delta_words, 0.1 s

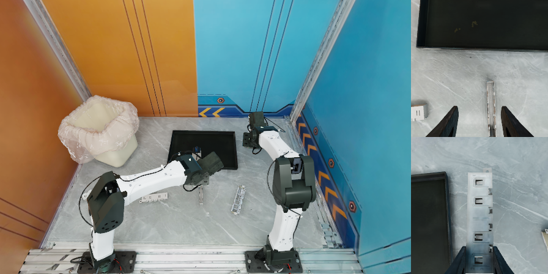R 221 766 604, 5 86 51, 99 1 -13, 31. L -42 758 417, -5 87 48, 100 5 1, 51. Camera 871, 0 77 64, 100 0 0

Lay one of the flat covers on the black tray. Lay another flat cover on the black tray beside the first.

R right 0 tipaway 0 close 10 L right 9 down 10 near 9 tipnear 11 ccw 1 tipright 2 open 1
